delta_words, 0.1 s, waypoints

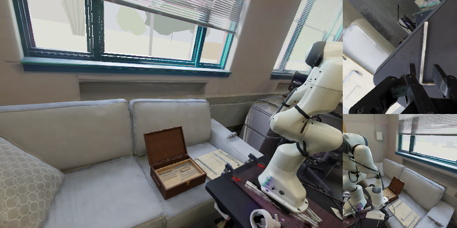R 807 625 844, -2 100 -2, -27 -2 -96, 27. Camera 991, 7 43 90, 99 -16 0

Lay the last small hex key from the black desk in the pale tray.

R right 5 down 11 near 5 tipaway 1 tipright 1 open 1
